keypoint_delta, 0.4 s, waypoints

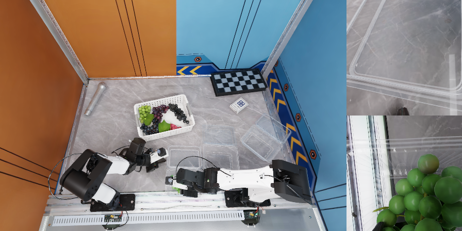R 28 933 165, -43 90 6, 8 -3 100, 44. L -62 962 295, 78 61 15, 20 -2 -98, 0. Camera 976, -1 86 50, 100 1 0

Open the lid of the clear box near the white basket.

R505507500513506502512508492 L525503499500496509499496509
